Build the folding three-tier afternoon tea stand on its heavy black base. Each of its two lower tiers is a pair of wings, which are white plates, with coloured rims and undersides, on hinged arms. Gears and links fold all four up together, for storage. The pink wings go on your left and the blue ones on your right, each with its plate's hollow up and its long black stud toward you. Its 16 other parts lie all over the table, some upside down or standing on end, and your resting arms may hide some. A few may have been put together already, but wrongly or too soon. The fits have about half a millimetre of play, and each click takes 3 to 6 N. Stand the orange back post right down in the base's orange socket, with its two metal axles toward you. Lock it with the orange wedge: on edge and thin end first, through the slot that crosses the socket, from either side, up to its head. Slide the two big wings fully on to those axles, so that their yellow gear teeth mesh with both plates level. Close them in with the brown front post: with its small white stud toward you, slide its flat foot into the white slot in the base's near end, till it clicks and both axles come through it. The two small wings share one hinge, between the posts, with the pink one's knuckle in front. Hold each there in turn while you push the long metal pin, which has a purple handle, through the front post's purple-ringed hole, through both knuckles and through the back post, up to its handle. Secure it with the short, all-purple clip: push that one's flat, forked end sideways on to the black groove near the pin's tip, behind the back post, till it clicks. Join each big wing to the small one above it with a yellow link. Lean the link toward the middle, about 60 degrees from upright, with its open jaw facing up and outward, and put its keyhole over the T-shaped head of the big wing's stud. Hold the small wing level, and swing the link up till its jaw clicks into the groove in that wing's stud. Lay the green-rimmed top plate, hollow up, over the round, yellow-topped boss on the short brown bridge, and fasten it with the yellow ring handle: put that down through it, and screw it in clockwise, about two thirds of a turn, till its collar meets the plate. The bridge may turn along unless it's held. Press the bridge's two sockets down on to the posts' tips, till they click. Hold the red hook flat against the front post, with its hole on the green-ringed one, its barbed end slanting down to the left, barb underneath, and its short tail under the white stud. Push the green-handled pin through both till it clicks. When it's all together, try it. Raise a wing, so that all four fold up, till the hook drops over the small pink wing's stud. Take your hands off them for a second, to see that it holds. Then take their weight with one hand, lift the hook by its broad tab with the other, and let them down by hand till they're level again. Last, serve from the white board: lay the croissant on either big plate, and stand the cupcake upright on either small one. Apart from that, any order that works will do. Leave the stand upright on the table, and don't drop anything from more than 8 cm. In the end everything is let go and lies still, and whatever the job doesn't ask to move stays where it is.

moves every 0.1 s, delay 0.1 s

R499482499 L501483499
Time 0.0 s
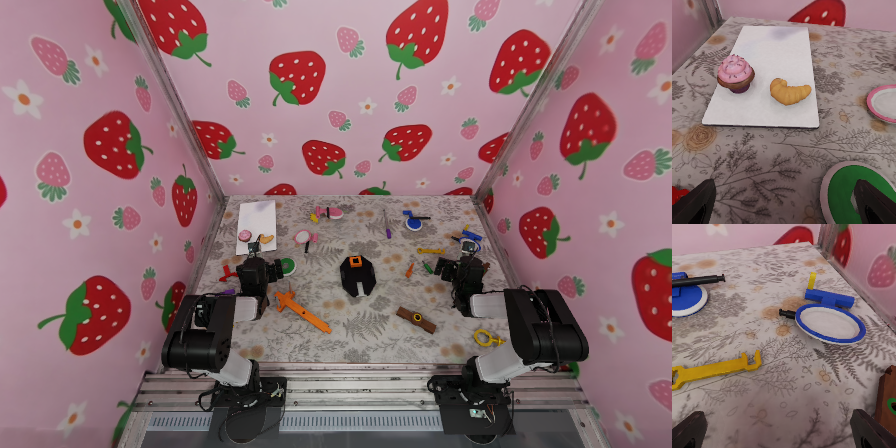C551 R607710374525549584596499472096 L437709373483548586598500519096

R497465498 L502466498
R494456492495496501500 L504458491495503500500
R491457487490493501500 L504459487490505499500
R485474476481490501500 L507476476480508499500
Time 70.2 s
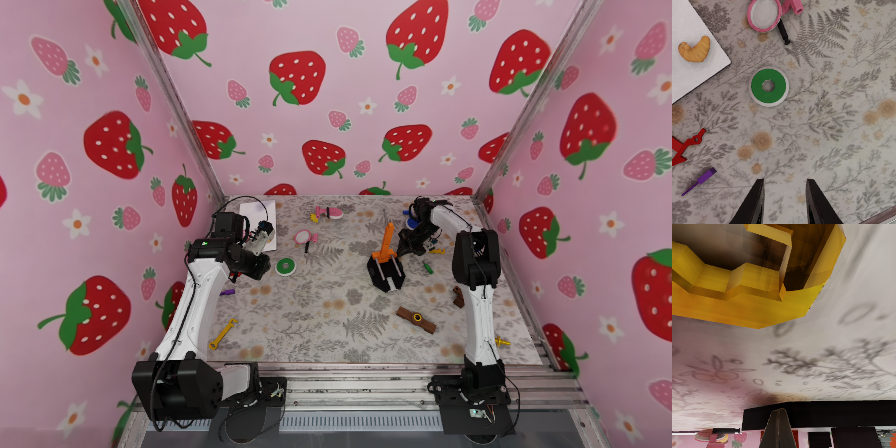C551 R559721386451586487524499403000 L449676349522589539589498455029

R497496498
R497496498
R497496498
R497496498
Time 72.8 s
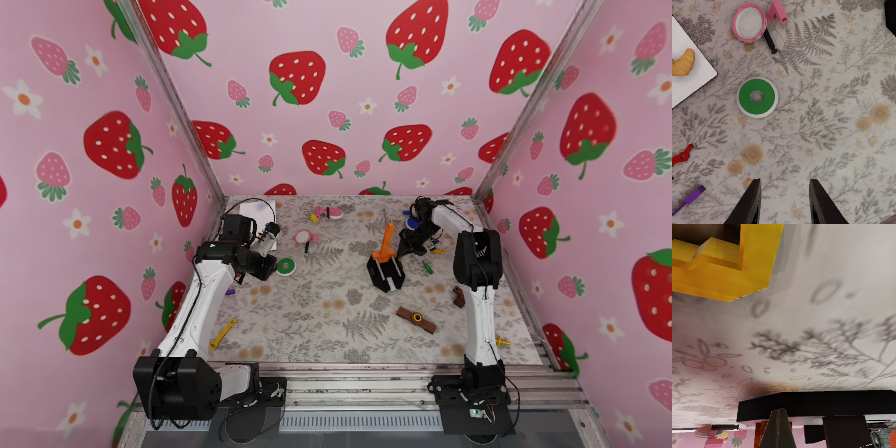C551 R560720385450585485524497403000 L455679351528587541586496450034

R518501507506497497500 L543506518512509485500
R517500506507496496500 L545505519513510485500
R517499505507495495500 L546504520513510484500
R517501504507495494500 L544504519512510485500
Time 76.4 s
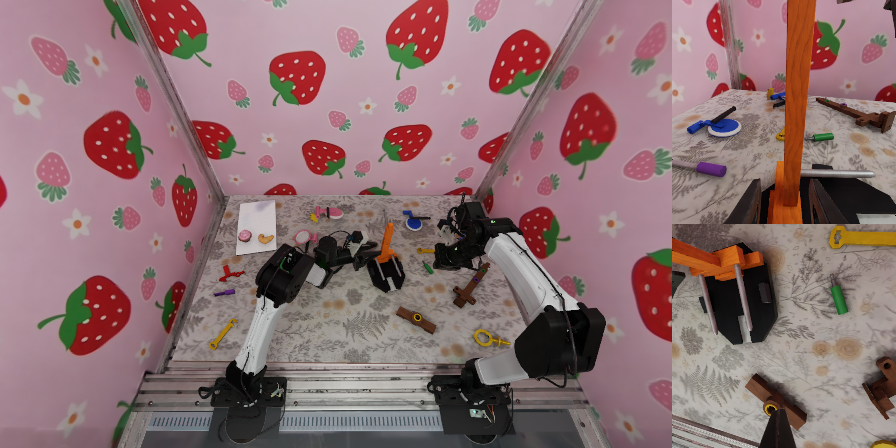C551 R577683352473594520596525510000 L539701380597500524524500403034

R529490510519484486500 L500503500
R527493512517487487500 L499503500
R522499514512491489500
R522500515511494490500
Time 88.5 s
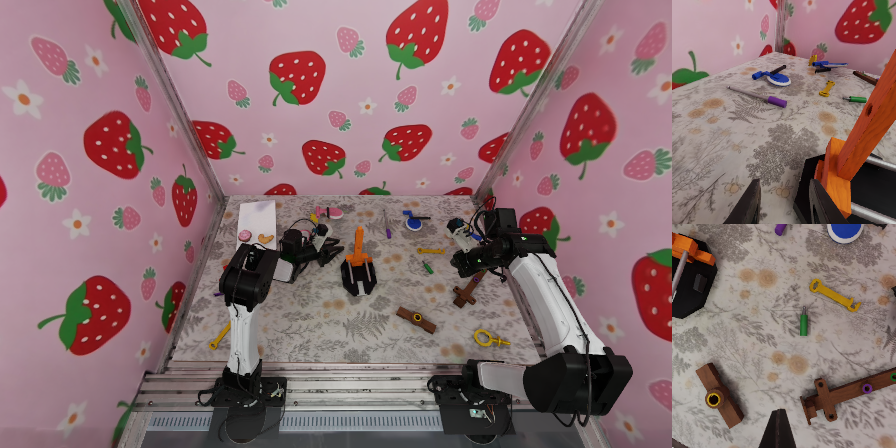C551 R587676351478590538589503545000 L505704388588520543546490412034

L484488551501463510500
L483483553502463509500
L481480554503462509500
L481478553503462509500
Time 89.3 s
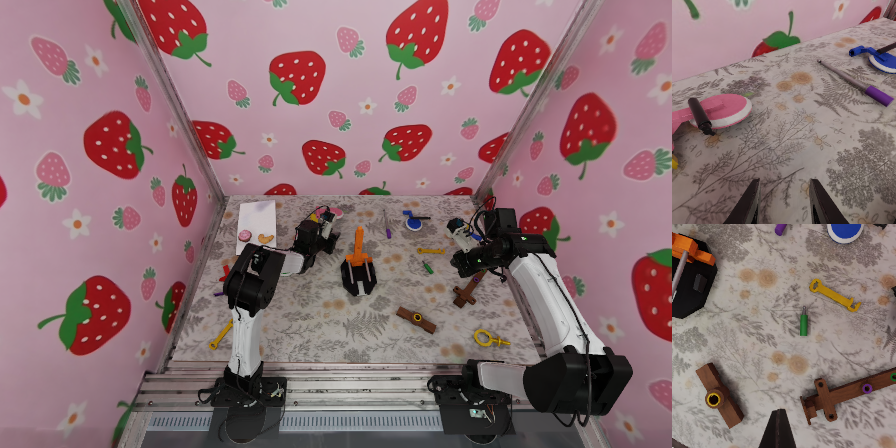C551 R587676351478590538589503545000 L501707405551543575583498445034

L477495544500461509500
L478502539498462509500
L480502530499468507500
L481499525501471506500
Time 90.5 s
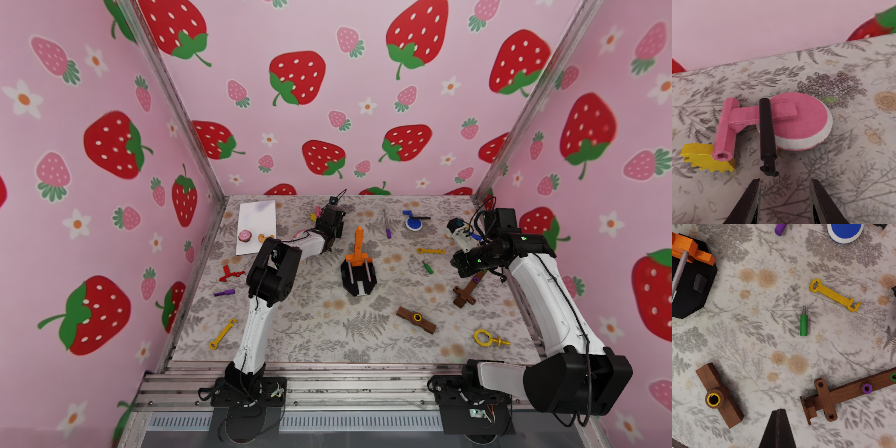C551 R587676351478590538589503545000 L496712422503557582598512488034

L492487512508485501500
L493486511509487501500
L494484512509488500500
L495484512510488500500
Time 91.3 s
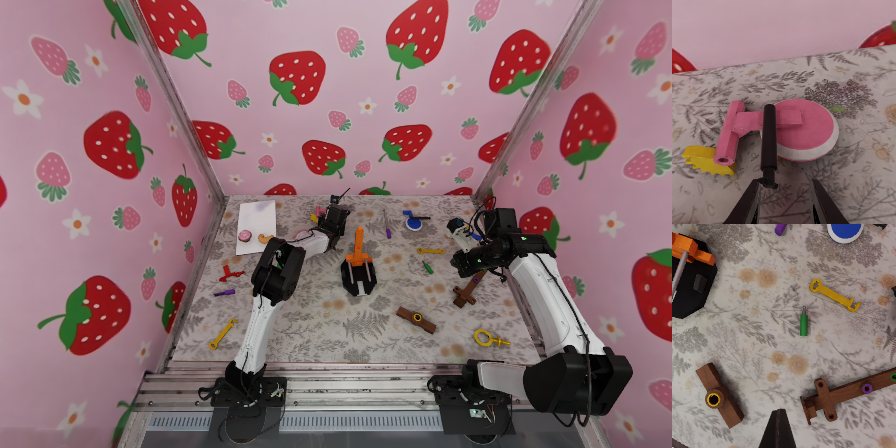C551 R587676351478590538589503545000 L497712424496555583599513496034

L491492505504494502500
L493496503502496502500
L495498501
L497501500
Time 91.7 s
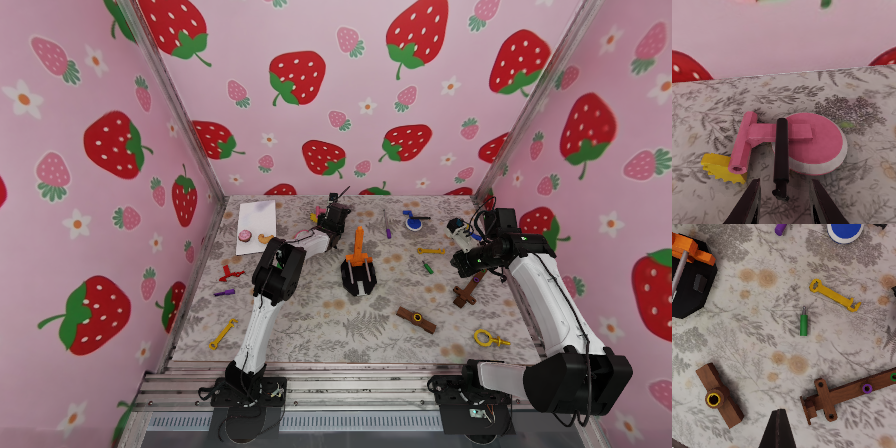C551 R587676351478590538589503545000 L495709425491551585599514502034

L498503499
L499503499
L500503499
L501503499
L501503499
L501503499
L500502499
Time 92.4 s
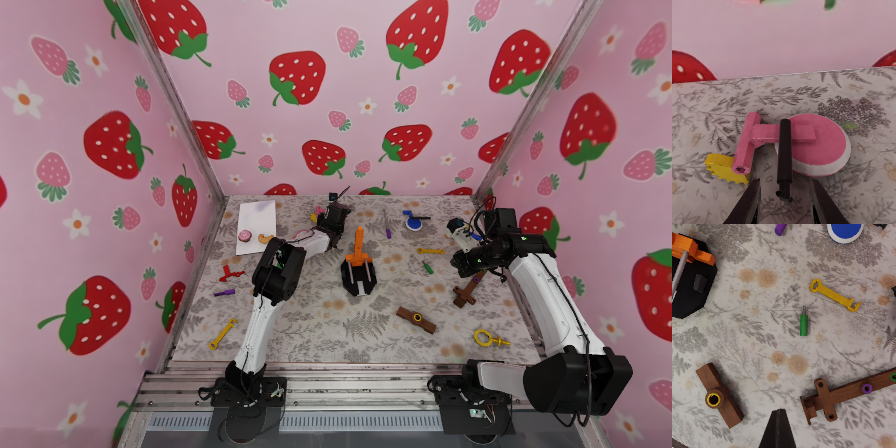C551 R587676351478590538589503545000 L494709426490551585599514503034

hold
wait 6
L500503504
L498505508
L498506510
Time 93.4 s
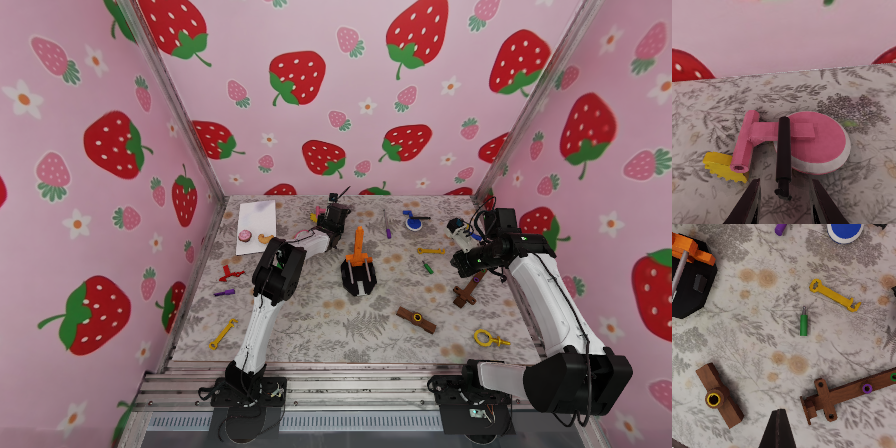C551 R587676351478590538589503545000 L495710426491552585599514502034

L498505511
L496503512
L496500512
L496500511
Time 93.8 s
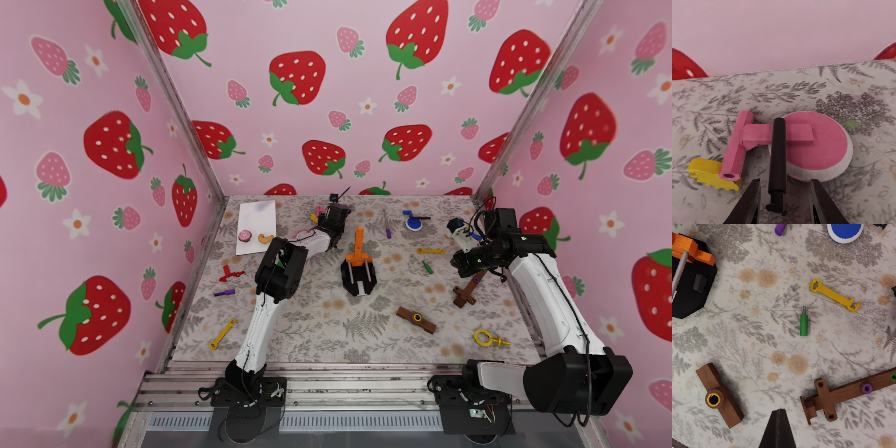C551 R587676351478590538589503545000 L495712428491552585599515501034

L496501511
L497501510
L497501508
L497500505
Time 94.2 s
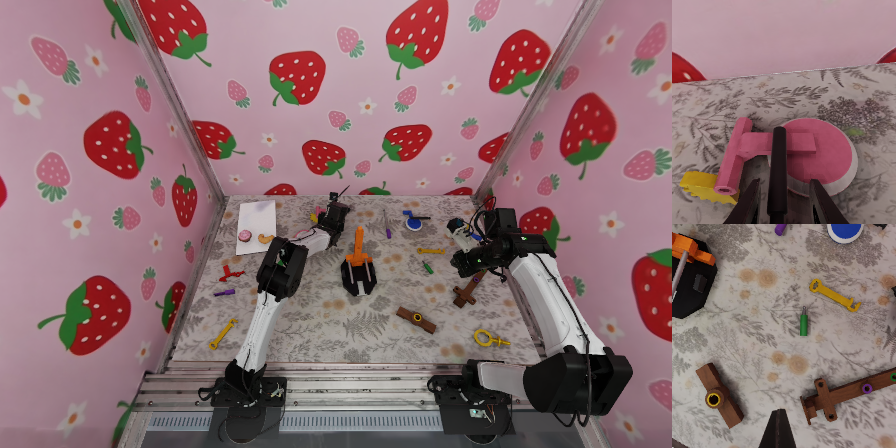C551 R587676351478590538589503545000 L495713430491552585599514501034

L497499503
L497497503
L497497504
L497497504
L497497503
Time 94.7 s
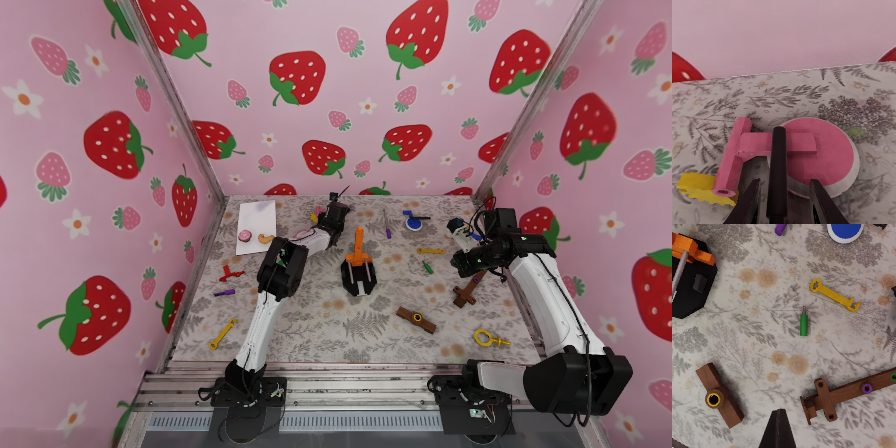C551 R587676351478590538589503545000 L495714431491552585599515501034

L498498502
hold
hold
hold
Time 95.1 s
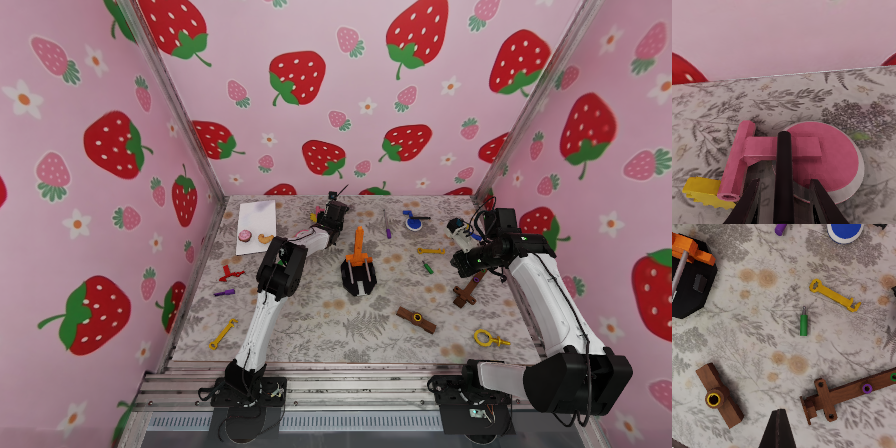C551 R587676351478590538589503545000 L494713431491552585599514502034

L501500500501500500466
L501500500501500500466
L501500500501500499486
L500500500501500499490
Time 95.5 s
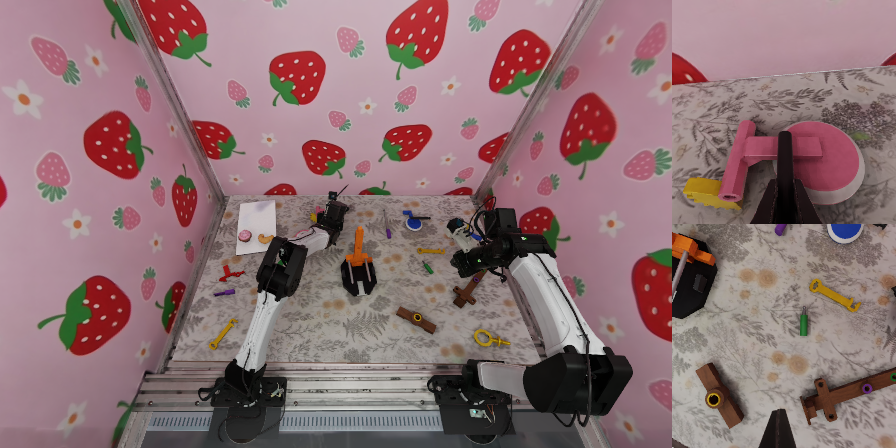C551 R587676351478590538589503545000 L494713431491552585599514502012

L500500500501500500490
L500500500501500500490
hold
hold
hold
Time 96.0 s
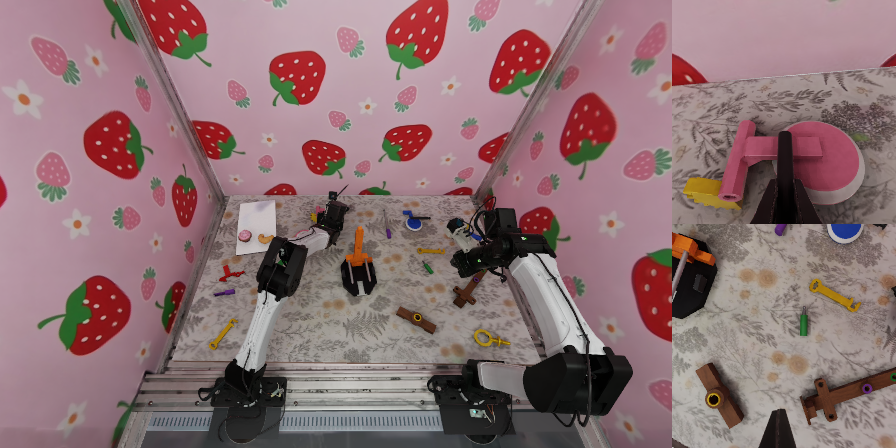C551 R587676351478590538589503545000 L494713431491551585599514502012

hold
hold
hold
L499489499
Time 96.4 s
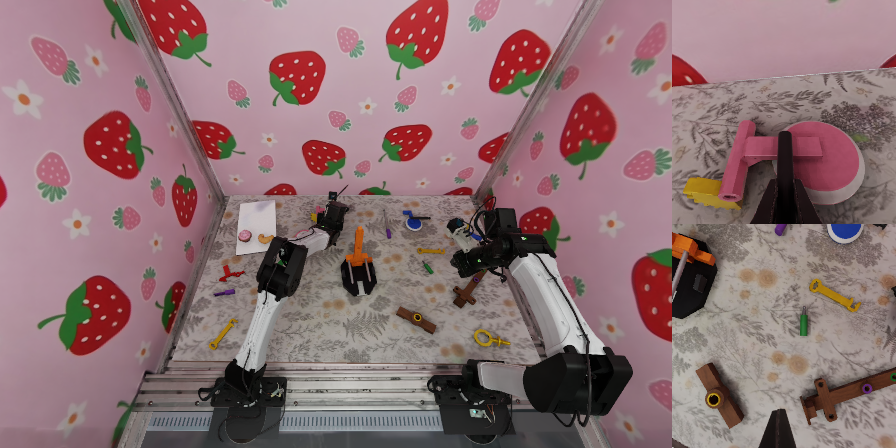C551 R587676351478590538589503545000 L494713431491551586599514502012

L499478498
L497467491501499493490
L496455485504499486490
L494445478507498479490
L495434480511497474490
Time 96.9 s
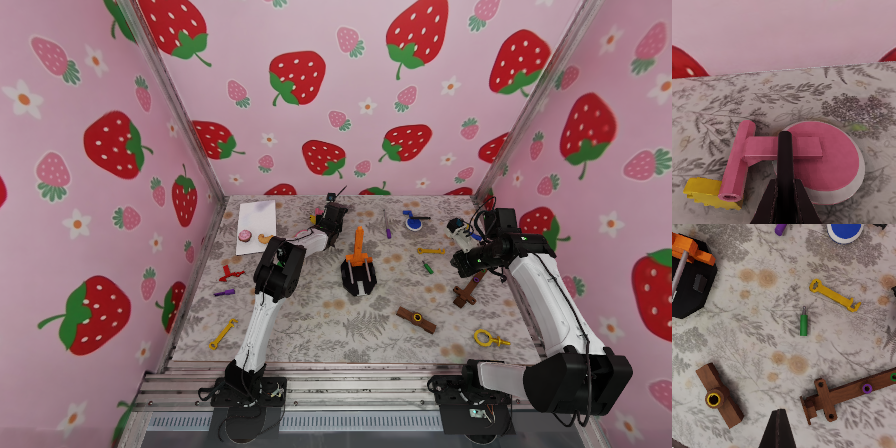C551 R587676351478590538589503545000 L493712427493553584599511502012

L496428483515496471490
L498428484516496469490
R486494505500499506540 L498433484515497470490
R473487509501498512540 L498438485514497471490
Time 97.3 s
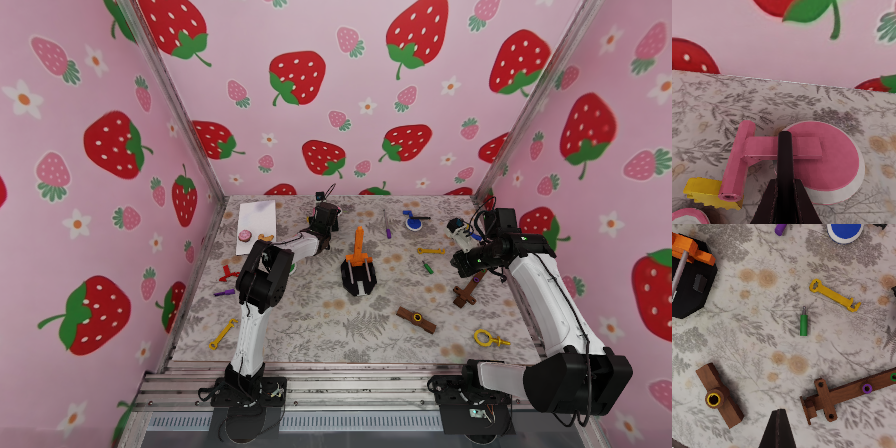C551 R587675351478590538589503545007 L491700419501548588599489505012

R469485511500497514540 L499445489513497476490
R463485513499496517540 L498446489512497477490
R460486514498497519540 L498446487512498477490
R461487513498497519530 L497448486511498478490
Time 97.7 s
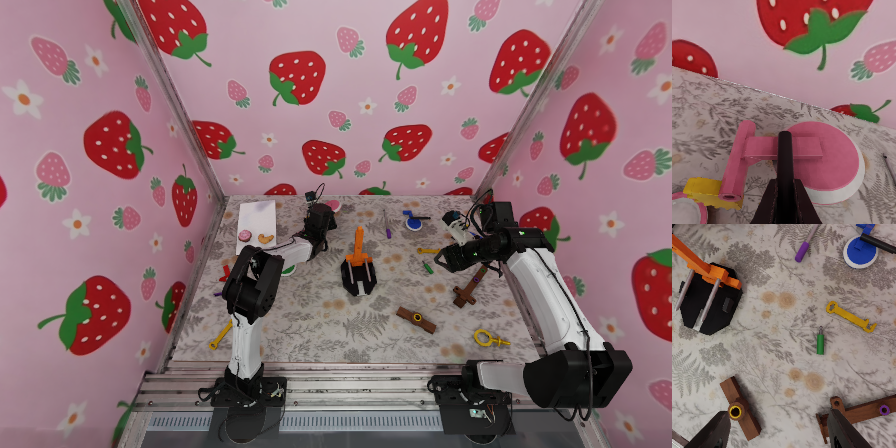C551 R578670354466585539587512548073 L490691414506541591595469507012

R459484514499497520514 L497446486512498477490
R458481515499497521506 L497444486513498477490
R459482515500496520500 L496448486512498478490
R458481516500496521500 L497448485512498478490
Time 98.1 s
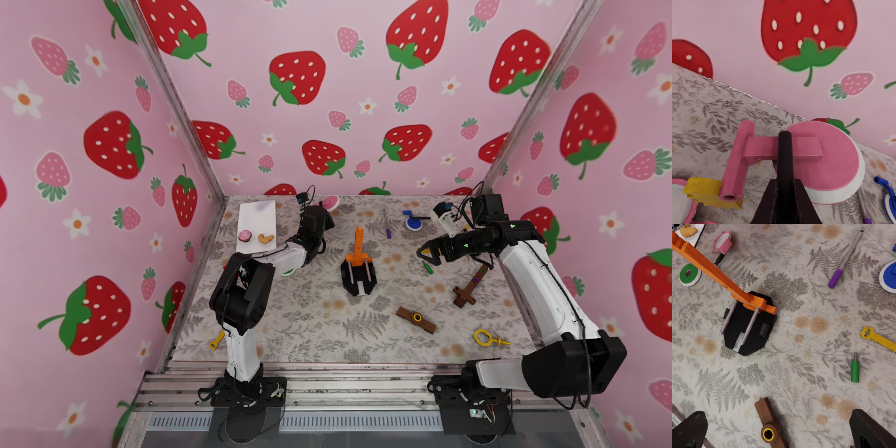C551 R567665358451578538582527550095 L488682409510534594588452507012

R457480517499496522500 L497447484512498477490
R460480517500496520500 L497449484511499478490
R459478517500496521500 L498448482512499478490
R457478517500496521500 L498447481512499477490
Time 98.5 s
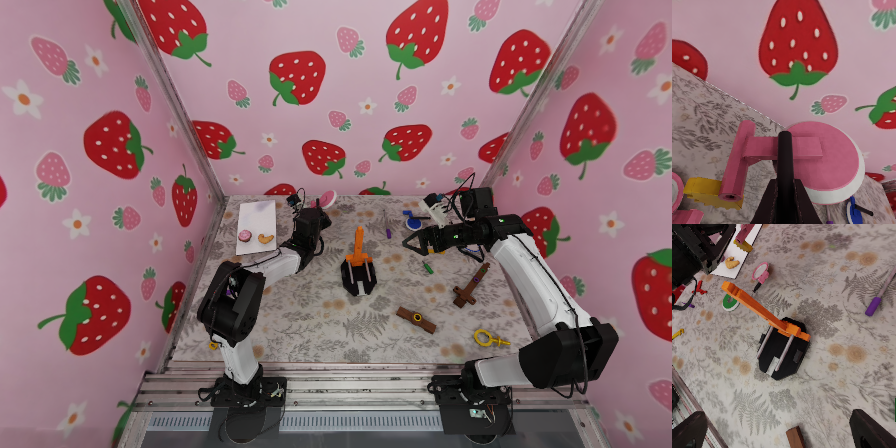C551 R556660362436568536574542553095 L487674405512526596578437507012

R460478517500496520500 L498451482511499479490
R459477518501496521500 L497450482511499478490
R458476519501496522500 L497450480511499478490
R460477518501496520500 L498453480511499479490
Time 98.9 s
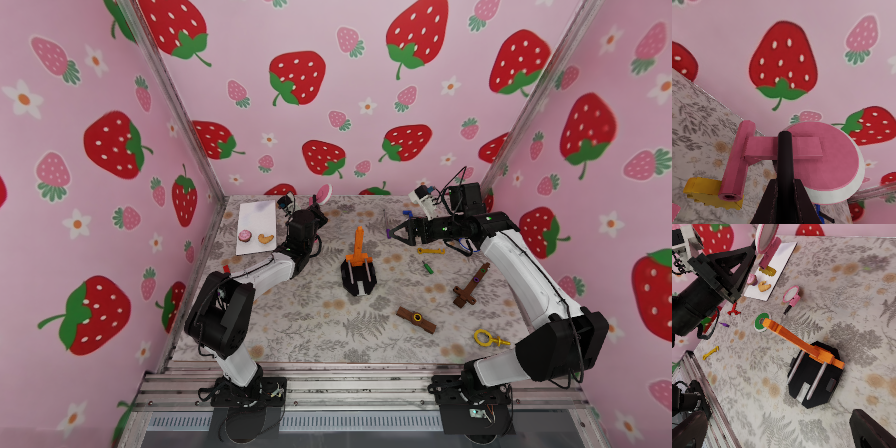C551 R545654365424555534563554555095 L485666400513517598566425504012

R459478518501496521500 L498452479511499479490
R459478518501496521500 L497451479511498478490
R462479517501496520500 L496454479510498479490
R461481517500495520500 L494453478511497478490
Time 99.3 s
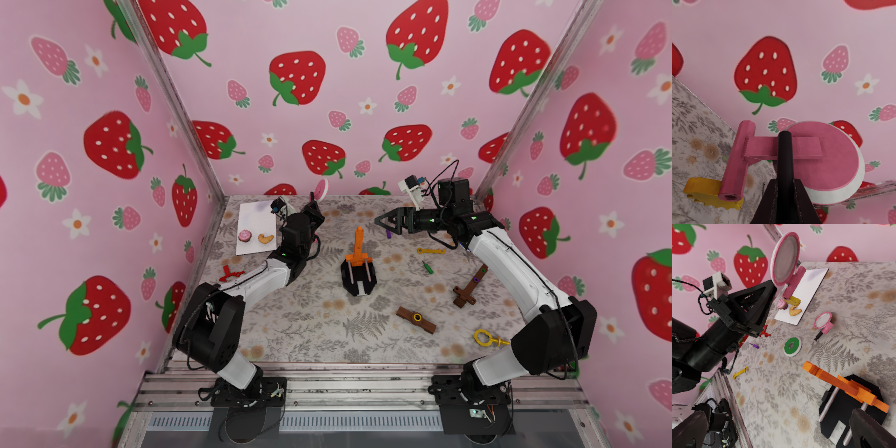C551 R533647370413539532550564558095 L484657395514509599552414500012

R460483518500495521500 L494453477511497478490
R462485517500496519500 L494457479510497479490
R461484516500496520500 L493456478510498479490
R461480516501496520500 L492455477510498478490
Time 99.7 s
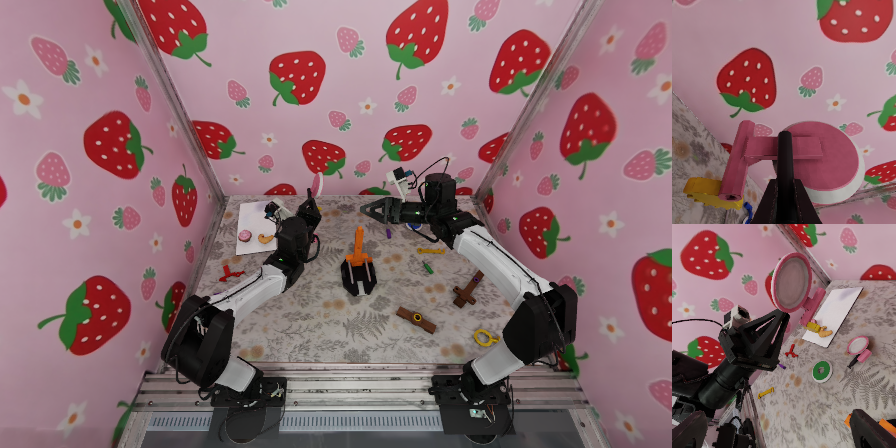C551 R521641374407522528535572560095 L483649390512500599537407495012

R464482516501496519500 L493458478509498479490
R463481516501496520500 L493457477510498479490
R463476517502497521500 L492458476510497478490
R466471515503497520500 L492461477509498480490
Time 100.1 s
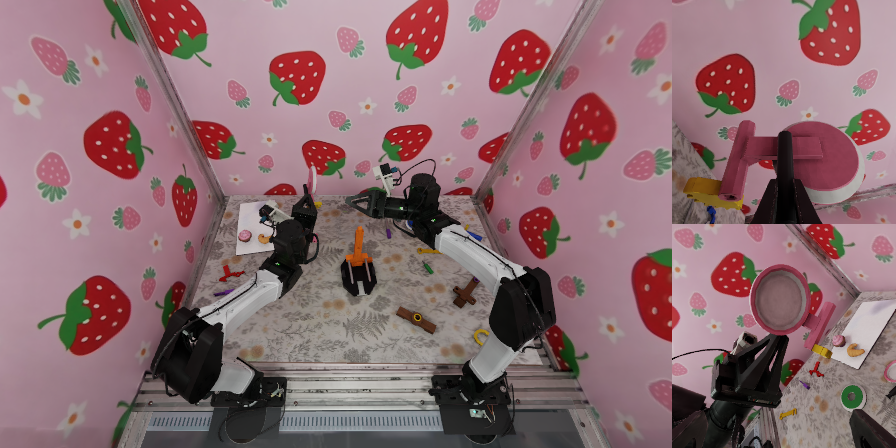C551 R510638378403506524519578559095 L482640385509491599520403489012

R466468515504498521500 L493468483507498484490
R470468514504499520500 L494477488505499489490
R473473515504500519500 L496484492504499493490
R478480513502500516500 L498486493503500495490
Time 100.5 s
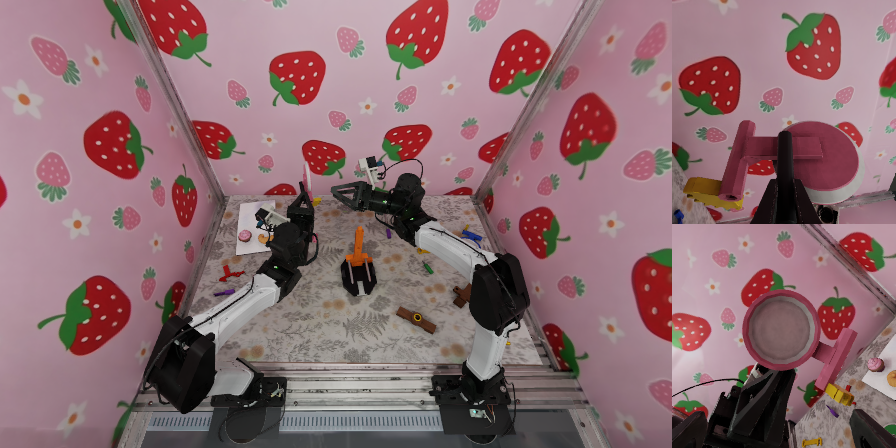C551 R499631381402489518502579561095 L480635381506486599509401486012

R483484512502501514500 L499485493504501496490
R486487512501502512500 L499485493504501496490
R488489510501502510500 L499486494503501497490
R489492510500502509500 L500489495503501498490
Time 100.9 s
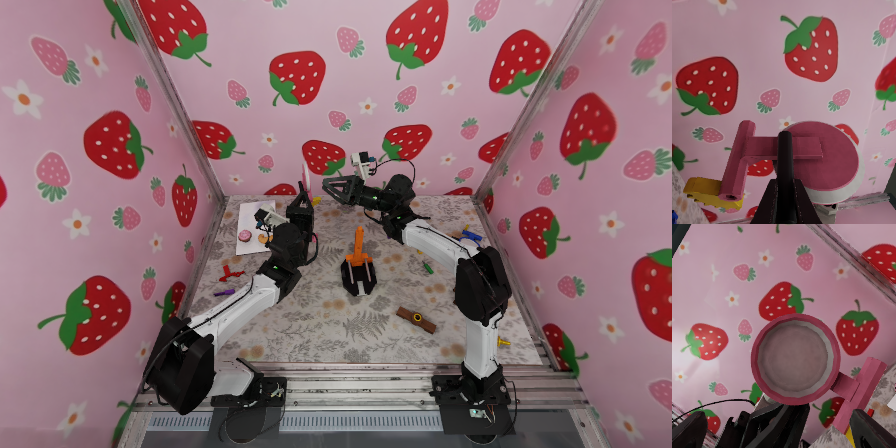C551 R493627384404477516492578562095 L480633381505485599507401485012

R490495510500502508500 L500494498
R490498510500502507500 L501498500
R490500510499502506500
R489500510499502506500
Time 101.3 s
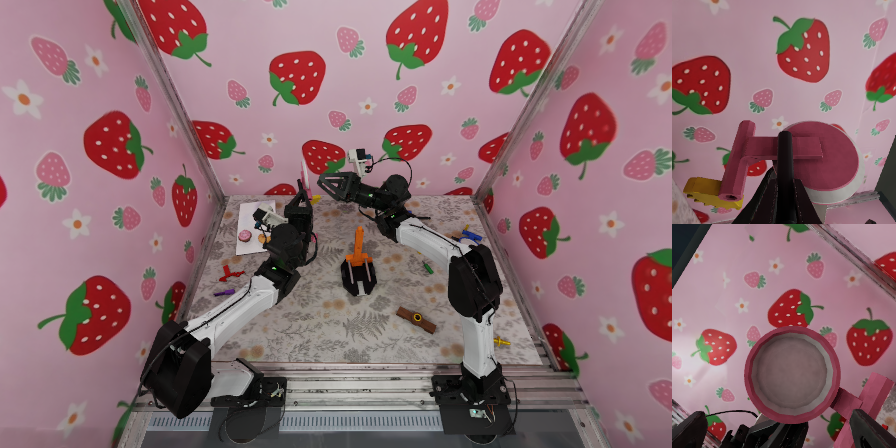C551 R491624385405471515487577563095 L480631380505483598505402482012

R492501509499502505500
R494502508499502504500
R496505508499503503500
R497505508499503502500
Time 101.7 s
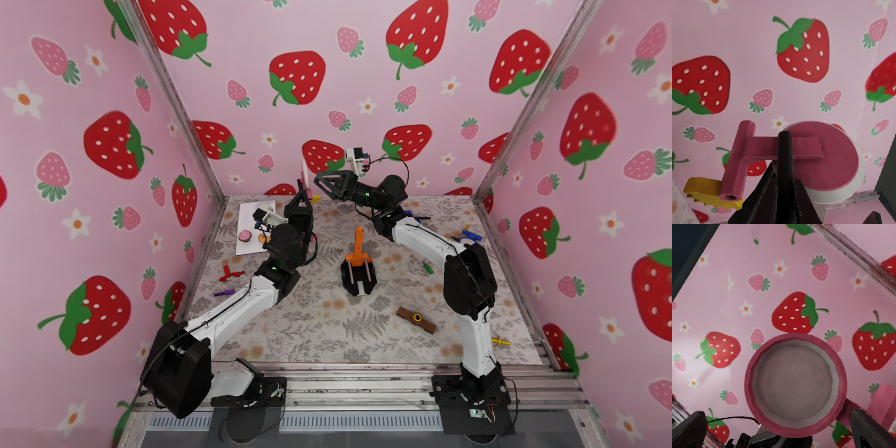C551 R489622385406469514484576563095 L480631380505482598505402482012

R497506508499503502500
R496506508499503502500
R497506507
R498504504
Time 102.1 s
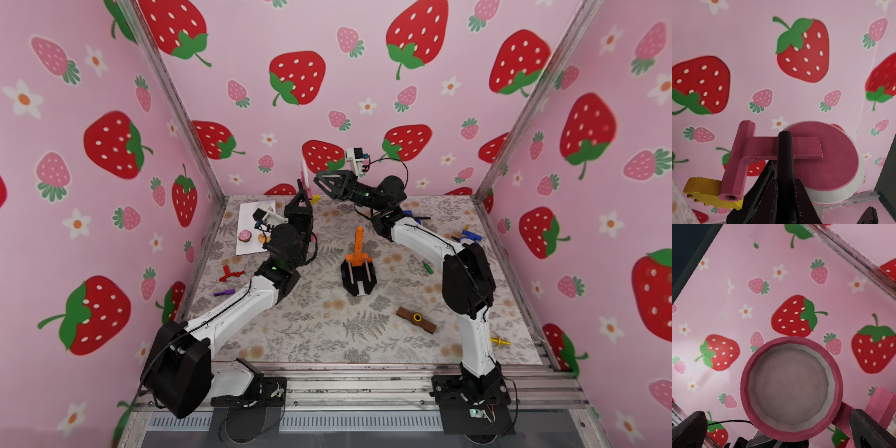C551 R489623386407468516484576563095 L480631380505482598505402482012

hold
R501498500
hold
hold
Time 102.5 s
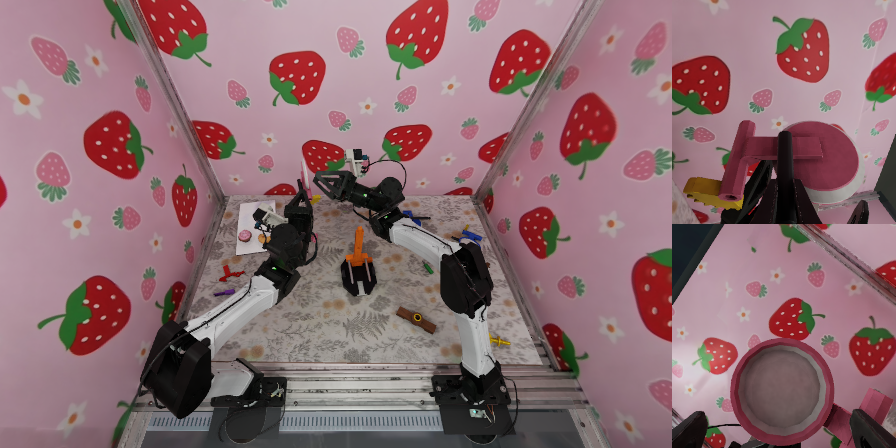C551 R488624387407467518485576563095 L480631380505482598505402482012

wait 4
R494499500500499500500
R489498502500498499500
R488498502
R487502503498498498500
R488507504497499498500
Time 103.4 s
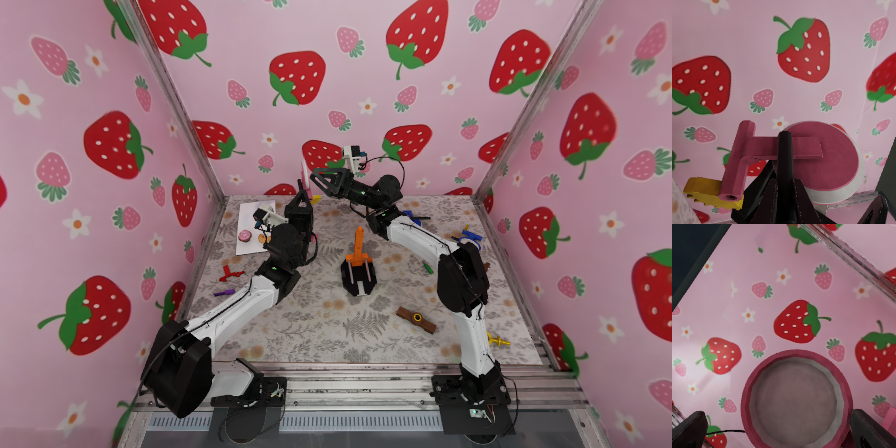C551 R486621387408465516483574564095 L480631380505483598505402482012

R488507506496499498500
R488507506496500497500
R489506506497500498500
R489505505497500498500
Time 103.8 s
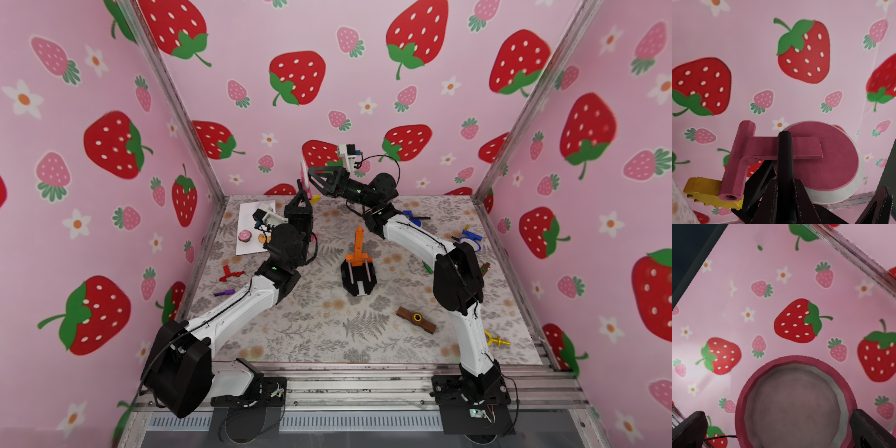C551 R484620388407465515482575564095 L480631380504483598505402482012

R490507503497500498500
R492508502497500497500
R493509500498500497500 L502500500
R493509500498499497500 L502500500
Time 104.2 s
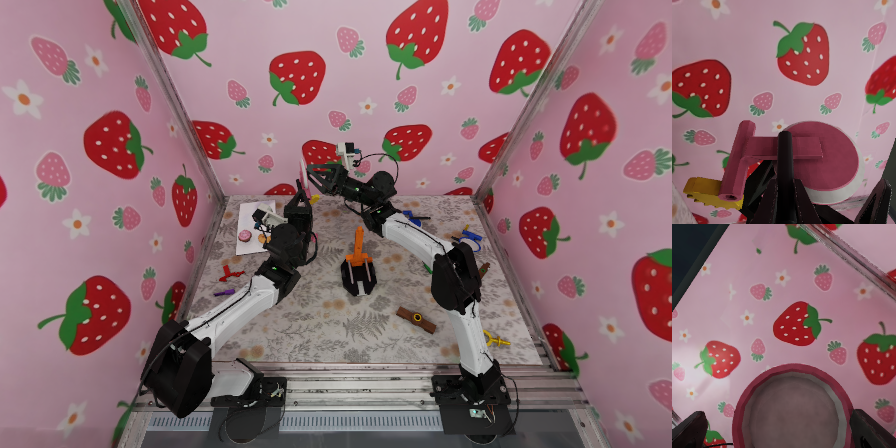C551 R483620389408465516482575563095 L479631380504482598505402482012

R493508499498499497500 L502500500
R493508499498499498500 L502500500
R494508499 L502500500
R495507499 L503500500
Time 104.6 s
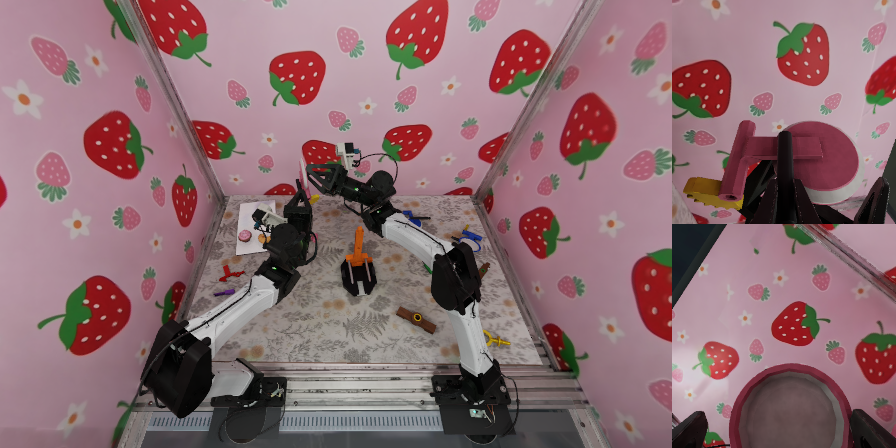C551 R482620389408466517483576563095 L479631380503483598505402482012

R495507499 L503500499
R496506498 L503499499
R496505498 L503499499
R497503498 L503498499
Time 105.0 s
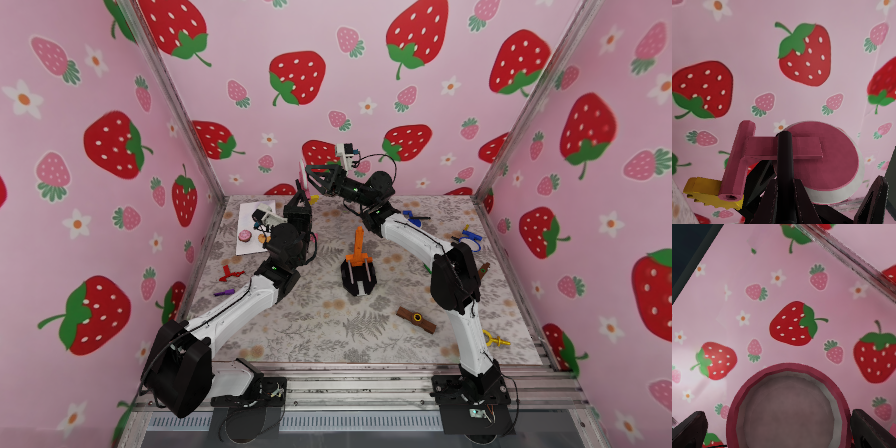C551 R482621389408466517484576563095 L479632380503483599506402483012

R498503498 L504498499
R498503498 L503498499
R498503498 L503498499
R498502498 L503498499
R498502498 L503498499
R498503499 L503498499
R498502498 L503498499
R498502499 L503498499
R498502499 L503498499
R498502499 L503498499
R499502499 L503498499
R498502499500499499460 L503498499
R499502499500499499460 L503498499
R499500496501498499460
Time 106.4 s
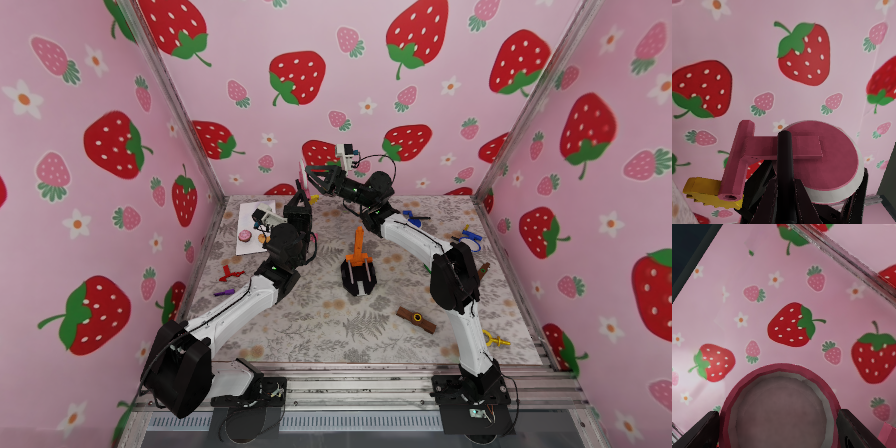C551 R481621389408466518484576562067 L479632380504484599506402484012

R501503502499500499460 L500495499
R501504504498501498460 L501494498
R501507507496502498471 L502490497503501498490
R501511510495503497487 L502489497504501498490
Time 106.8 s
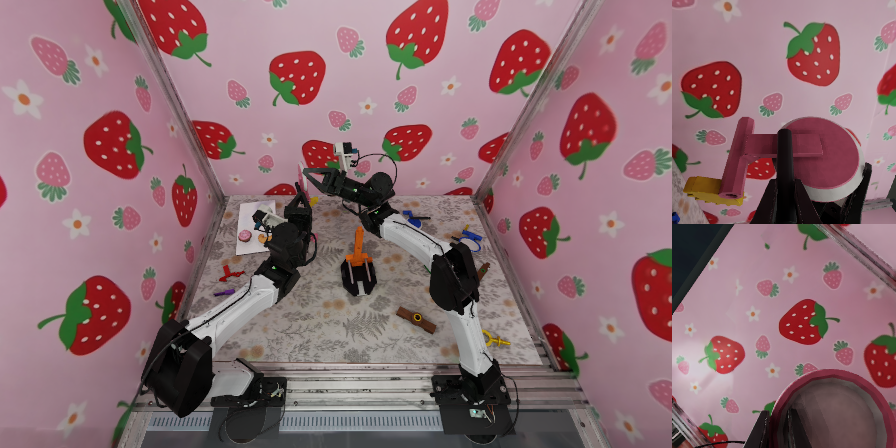C551 R481618386408463512480572566011 L479634381503487599507401487012

R500513511494503497492 L503489497504501498490
R500513510494502497492 L502489497504501498490
R500513510494502496492 L502489497504501499490
R500513510495502496492 L502490497504501499490
R500513510494502497492 L502490497504501499490
R500514511494503497492 L502491497503501499490
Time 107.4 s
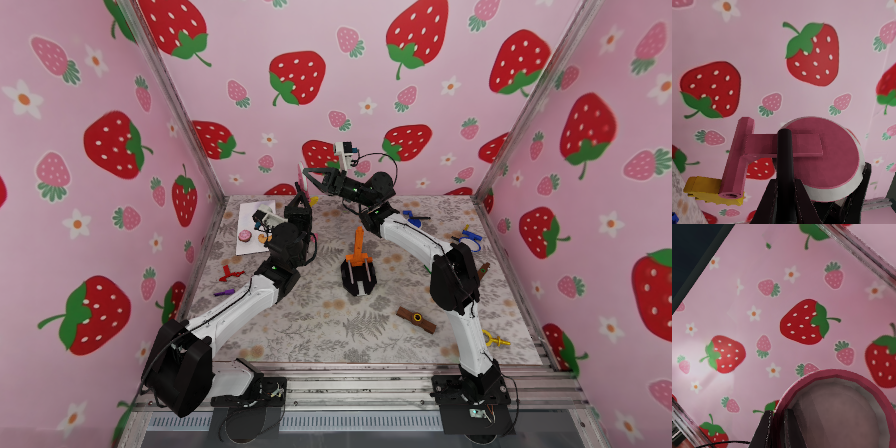C551 R481617386408463512480572566009 L479634381503486599507401486012

R500515512494503497492 L502492498503501498490
R499516512493502496492 L501493498
R499517512493502496492 L501494498
R499518513493502496492 L501495499
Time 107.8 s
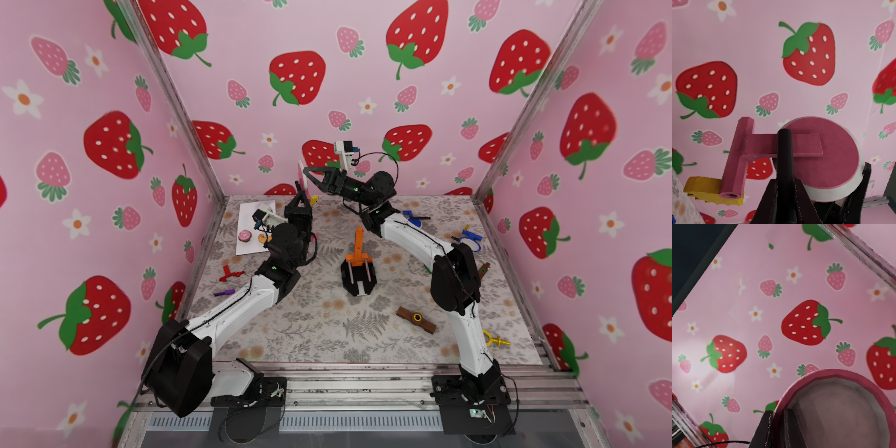C551 R482616385408462512480571567009 L479633380503485599507401485012

R499518513493502496492 L501496499
R499519513493502496492 L501496499
R498519513493502496492 L500496499
R498519513493502496492 L500497499
R498519514493502496492 L500497499
R498519514492502496492 L500497499
R499520514492503496492 L500498499
R498521514492503496492
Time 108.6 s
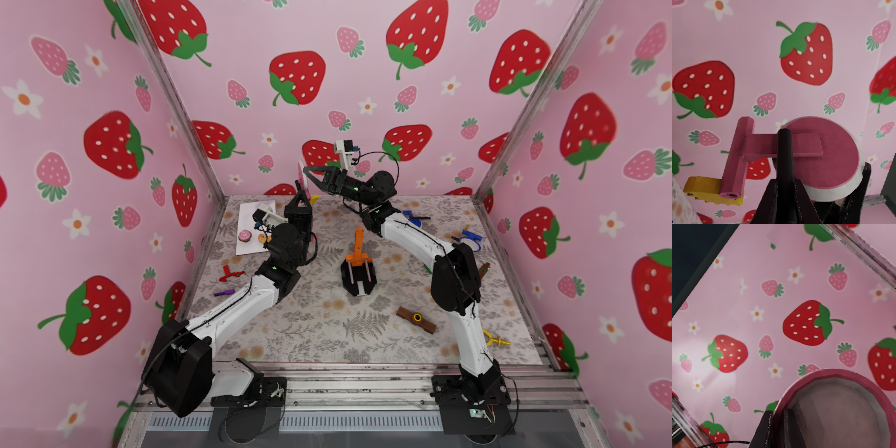C551 R482616385408462511479571567009 L479632380503484599507402484012

R498521514492502496492
R498522514492502496540
R498522514492502496540
R498522514493502496540 L498502501
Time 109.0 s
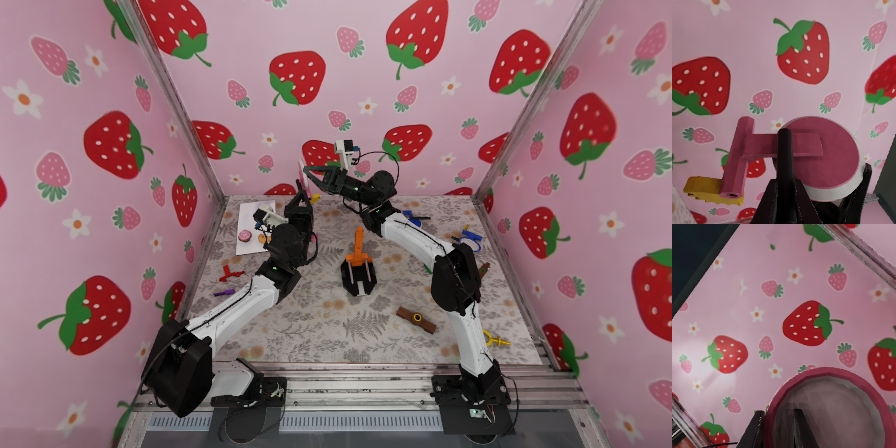C551 R482616385408462512480572567033 L480630379505481598503402481012

R498520512494502496540 L495511505495497505490
R498519511495501497540 L495512505495497505490
R498515507496501498524 L494511505495497503490
R498513507497501498507 L495507503497497502490
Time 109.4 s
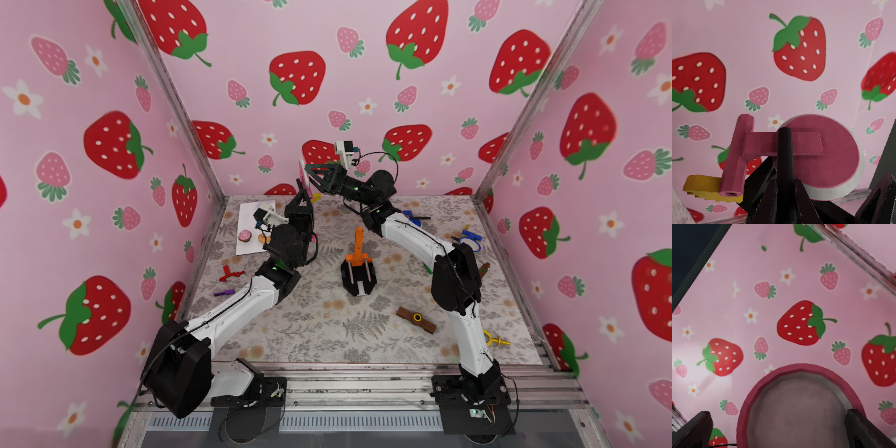C551 R482617387408464514482574565091 L481630379506481598504402481012

R498513507497501498500 L496505502498497502490
R498511506497501498500 L496502502
R499510506 L496502502
R499509505 L496500501
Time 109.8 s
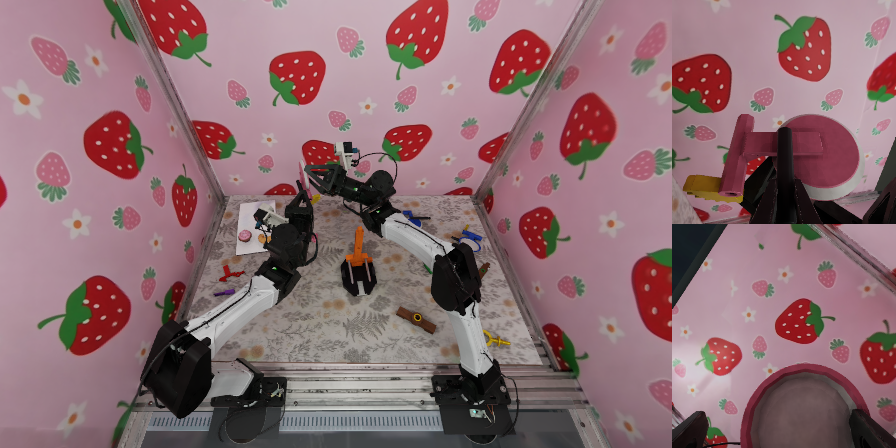C551 R482619387407465514482575564094 L480632380506483598505402483012

R499507504 L497499501
R500505504 L497498501
R508506503 L497496500
R514508502 L498496500
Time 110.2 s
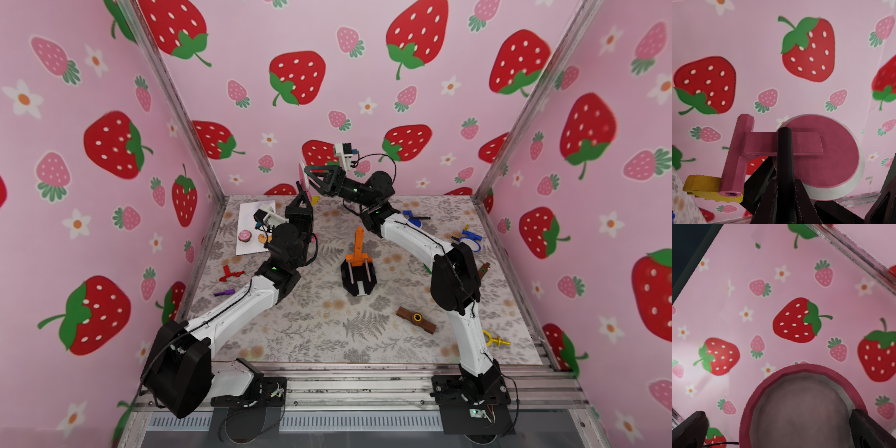C551 R481620388407466515483575563094 L480633380505485599507401485012

R519507501 L499496500
R521488496505500503500 L497499501
R522482493506500503500 L496493498502499498490
R521480491506500503500 L494491498503498497490
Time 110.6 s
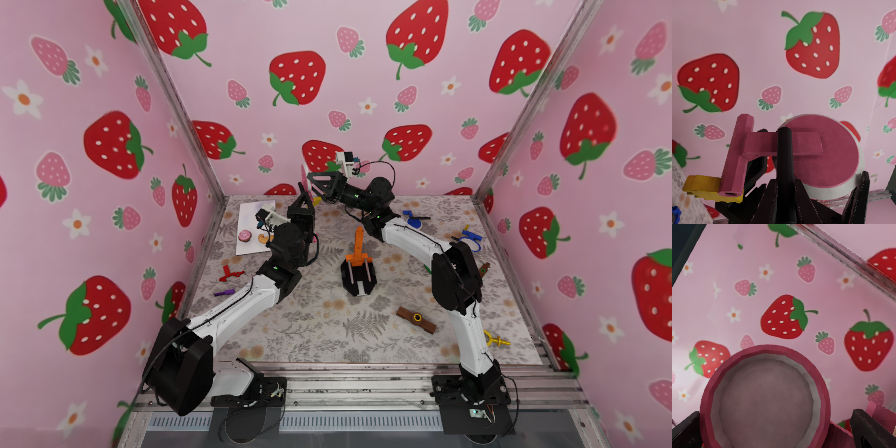C551 R483628390407469518485580558095 L481634380507486599508401486012

R522481491507500502500 L493492498503498497490
R522480492507499503500 L493491498503497496490
R522479493506500503500 L493492498502498496490
R522477492507500503500 L495495498501498497490
